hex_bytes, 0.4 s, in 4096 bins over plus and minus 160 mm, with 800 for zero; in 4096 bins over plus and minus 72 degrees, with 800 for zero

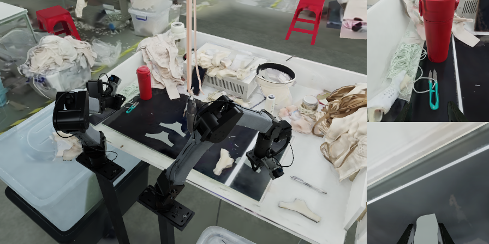R 297 931 742, -1 100 1, -86 0 -51, 28. L -298 828 1072, 36 44 82, 91 4 -42, 41. Camera 944, 0 68 74, 100 0 0

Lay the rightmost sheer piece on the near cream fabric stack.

7508305A48AB7EF7D0BF98008008008008008008C8
